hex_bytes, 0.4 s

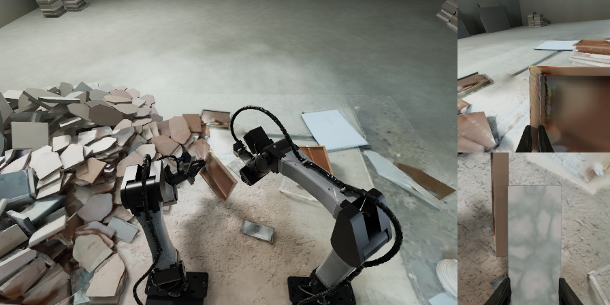R 62 651 426, -26 92 30, 77 1 64, 47. L -123 714 535, 78 7 62, 61 11 -79, 9. Camera 824, -1 77 64, 100 2 0

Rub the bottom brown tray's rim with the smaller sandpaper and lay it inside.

8756E88578047FB7FEF827E47FE8057FF7F77F3FFF
